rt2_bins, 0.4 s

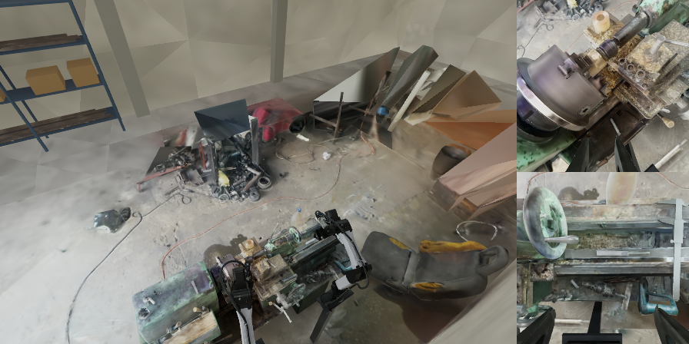R 273 -356 449, 47 1 -88, -1 -100 -1, 92. L 245 202 492, 56 -32 -76, -65 -74 -17, 22. Camera -287 427 1765, 63 -38 -68, -51 -86 0

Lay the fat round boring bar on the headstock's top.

0 128 128 128 128 128 128 0 111 86 115 129 131 92 191
